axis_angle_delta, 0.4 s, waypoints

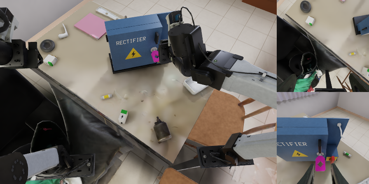R 356 -80 265, 89 14 -44, 17 -99 3, 31. L 266 359 304, 46 2 -89, 2 -100 -1, 92. Camera -60 53 693, 46 -5 -88, -6 -100 2

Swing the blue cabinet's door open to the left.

right position: 1.9 1.0 -1.7; rotation: 0.19 0.96 0.19 4.4; gripper: 3.0
left rotation: 0.11 -0.99 -0.02 0.1
